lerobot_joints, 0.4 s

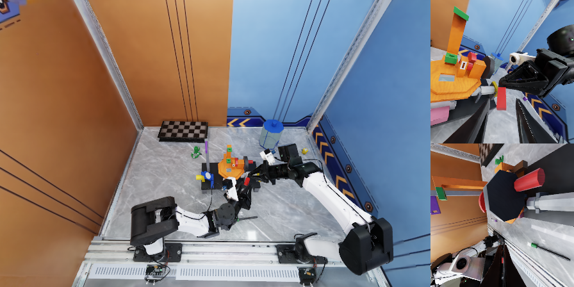R joints 17 74 58 -37 -45 43, 266 -96 209, 19 80 -57, -6 -57 -82, 2. L joints -75 97 36 62 -43 -31, 223 -68 196, 85 -52 1, -45 -72 52, 42. Camera -131 52 897, 64 1 -77, 1 -100 -1
{"right_j1.pos": 17.3, "right_j2.pos": 74.3, "right_j3.pos": 58.4, "right_j4.pos": -37.2, "right_j5.pos": -45.5, "right_j6.pos": 42.7, "right_grip.pos": 2, "left_j1.pos": -75.2, "left_j2.pos": 97.1, "left_j3.pos": 35.7, "left_j4.pos": 61.6, "left_j5.pos": -43.2, "left_j6.pos": -31.4, "left_grip.pos": 45}

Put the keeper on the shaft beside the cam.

{"right_j1.pos": 17.3, "right_j2.pos": 74.3, "right_j3.pos": 58.4, "right_j4.pos": -37.2, "right_j5.pos": -45.5, "right_j6.pos": 42.7, "right_grip.pos": 0, "left_j1.pos": -74.5, "left_j2.pos": 98.6, "left_j3.pos": 36.8, "left_j4.pos": 60.9, "left_j5.pos": -42.9, "left_j6.pos": -31.9, "left_grip.pos": 45}
